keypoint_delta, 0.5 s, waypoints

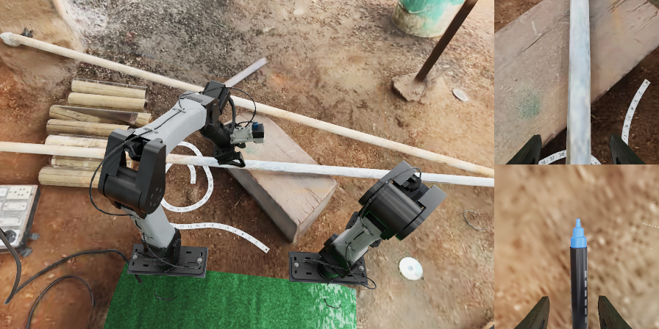R 379 930 317, 13 97 20, 83 0 -55, 46. L -1 727 478, 54 84 -3, -2 -2 -100, 64. Camera 946, 2 85 52, 100 -2 0

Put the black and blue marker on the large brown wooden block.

R501501500538501474461501525 L499500501500501504500500495
